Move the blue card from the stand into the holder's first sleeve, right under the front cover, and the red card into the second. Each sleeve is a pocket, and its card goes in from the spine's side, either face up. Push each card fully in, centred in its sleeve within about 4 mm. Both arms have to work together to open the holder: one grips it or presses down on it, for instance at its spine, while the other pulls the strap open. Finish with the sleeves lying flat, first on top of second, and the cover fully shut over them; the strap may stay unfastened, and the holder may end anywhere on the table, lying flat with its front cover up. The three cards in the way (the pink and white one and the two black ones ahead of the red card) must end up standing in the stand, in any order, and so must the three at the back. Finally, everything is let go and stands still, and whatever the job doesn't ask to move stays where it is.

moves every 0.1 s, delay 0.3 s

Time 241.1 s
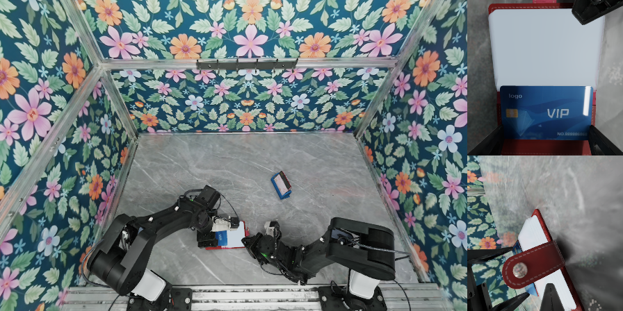C552 R502726327436555553543583465000 L476726333525597505506503400085

R509515494497498493500 L504503499
R509516494497498493500 L503504498
R509516494497498492500 L502504498
R509516494497498492500 L501505498
R509516494497498493500 L500505499
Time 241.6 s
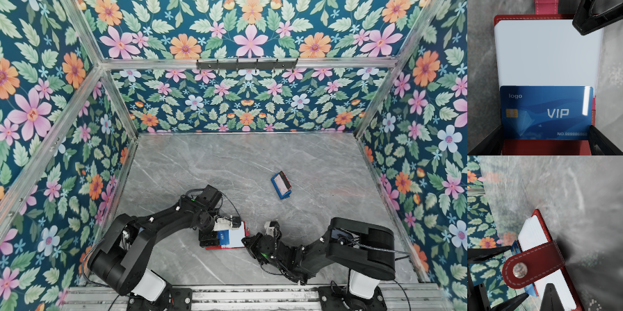C552 R502726327436555553543583465000 L478725333526597505506504400085

R509516494497498493500 L500505499
R509515494497498493500 L499504499
R509516494497498493500 L499503499
R509516494497498493500 L499502499
R509516494497498493500
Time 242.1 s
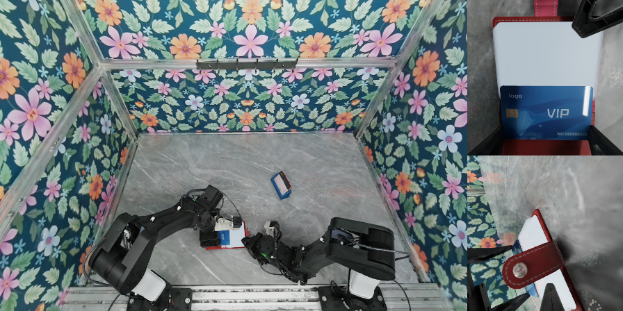C552 R502726327436555553543583465000 L478726333525597504506503400085

R509516494497498493500
R509516494497498493500 L499501500
R509516494497498493500 L499501500
R509516494497498493500 L498501500
R509515494497498493500 L498501499
R509516494497498493500 L498501499
R509516494497498493500 L498501499
R509516494497498493500 L498501499
R509516494497498492500 L498501499
R509516494497498492500 L498501499
R509516494497498493500
R509516494497498493500
R509516494497498493500
R509515494497498493500 L497501499
R509516494497498493500 L494501498
R509516494497498493500 L492501498
R509516494497498493500 L492501497
R509516494497498493500 L492501497
R509516494497498493500 L492501498
R509515494497498493500 L493501498
R509516494497498493500 L493501497
R509516494497498493500 L494501497
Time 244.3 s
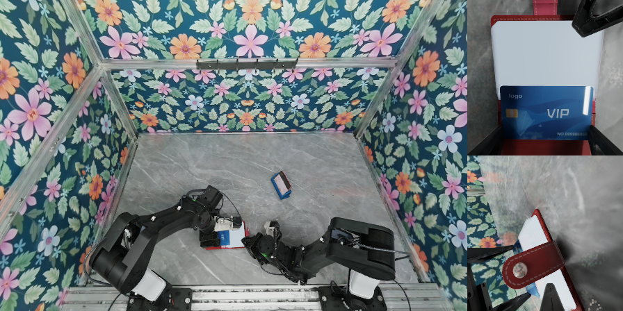C552 R502726327436555553543583465000 L478726333526597504507503400085

R509516494497498493500 L494501497
R509515494497498493500 L495501498
R509516494497498493500 L497501498
R509516494497498493500 L501498500
R509516494497498492500 L503497501
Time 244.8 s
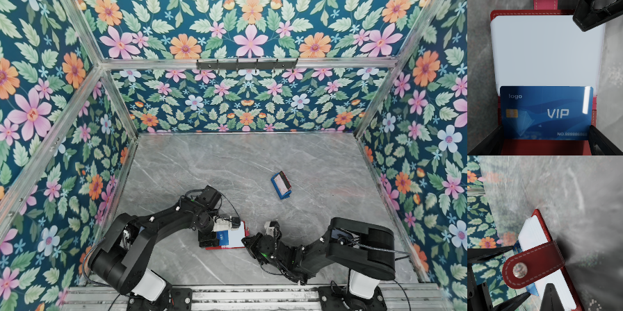C552 R502726327436555553543583465000 L476727332524597505506503400085

R509516494497498493500 L503497501
R509516494497498493500 L503497501
R509515494497498493500 L503498501
R509516494497498493500 L503498501
R509516494497498493500 L503498501
R509516494497498493500 L503498501
R509516494497498493500 L503498501
R509516494497498492500 L502499501
R509516494497498493500 L502499501
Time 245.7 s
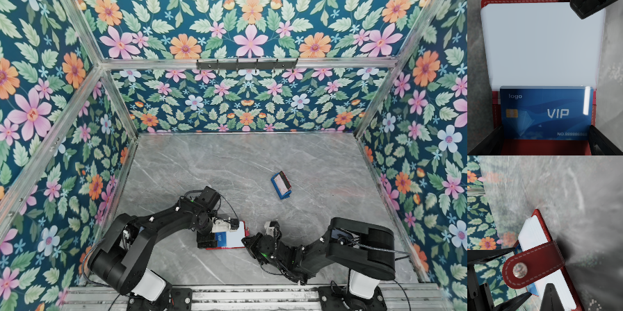C552 R502726327436555553543583465000 L475727332524597504505503400084

R509516494497498493500 L501499502
R509516494497498493500 L501499502
R509516494497498493500 L501499502
R509516494497498493500 L501499502
R509516494497498493500 L501499502
R509516494497498493500
R509516494497498493500
R509516494497498493500
R509516494497498493500
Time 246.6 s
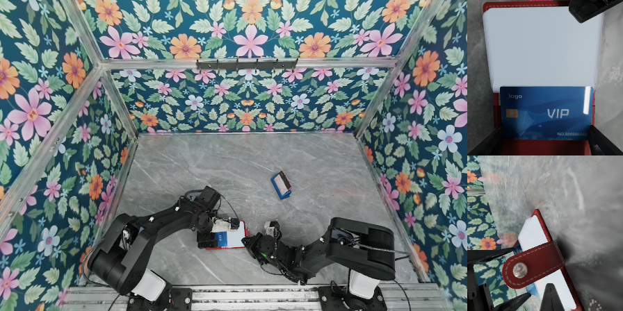C552 R502726327436555553543583465000 L476726332525597504505503400084

R509516494497498493500 L501500500
R509515494497498493500 L503501501
R509516494497498492500 L504501501
R509516494497498493500 L504501500
R509516494497498493500 L504503499
R509516494497498493500 L504503498
R509516494497498493500 L504504499
R509516494497498493500 L504504499
R509515494497498493500 L503504499
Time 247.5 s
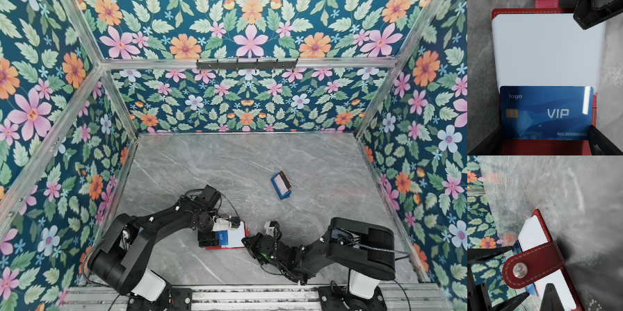C552 R502726327436555553543583465000 L477725333525597505506503400084

R509516494497498493500 L502504499
R509516494497498493500 L501504499
R509516494497498493500 L501505498
R509516494497498493500 L500505498
R509516494497498493500 L500504499
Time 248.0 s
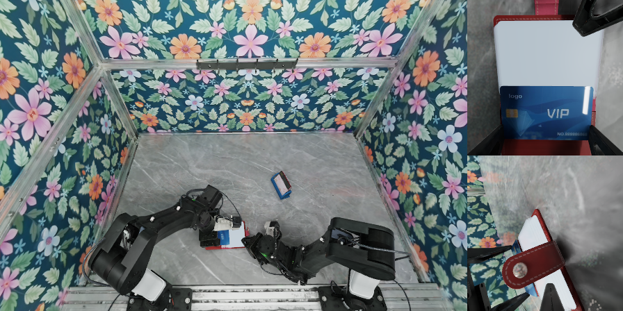C552 R502726327436555553543583465000 L478725333526597505507504400084

R509516494497498493500 L500503500
R509516494497498493500 L499502500
R509516494497498493500 L499502499
R509516494497498493500 L498502499
R509516494497498493500 L498502499
